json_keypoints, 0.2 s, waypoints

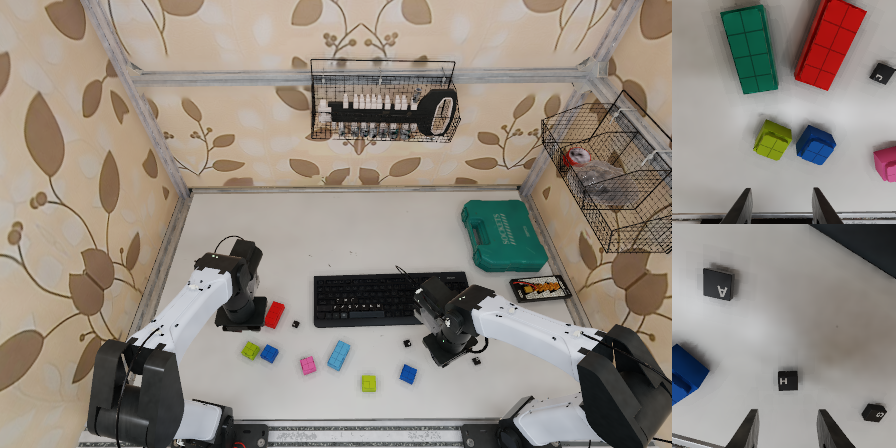R 173 -186 50, 0 -2 -100, 47 -88 1, 36. L 218 262 103, -2 0 -100, 0 -100 0, 36. Camera -123 52 905, 63 1 -78, 0 -100 -1
{"right": {"points": [173.5, -183.9, 169.8, 160.1, -161.2, 49.5, 186.1, -210.4, 50.2]}, "left": {"points": [220.3, 261.7, 223.2, 218.1, 233.6, 103.2, 218.2, 289.7, 103.2]}}

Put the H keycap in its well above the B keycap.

{"right": {"points": [172.2, -186.5, 159.8, 156.9, -163.6, 39.7, 185.3, -212.1, 39.9]}, "left": {"points": [220.1, 260.9, 223.8, 218.2, 233.6, 103.6, 218.3, 289.3, 103.9]}}
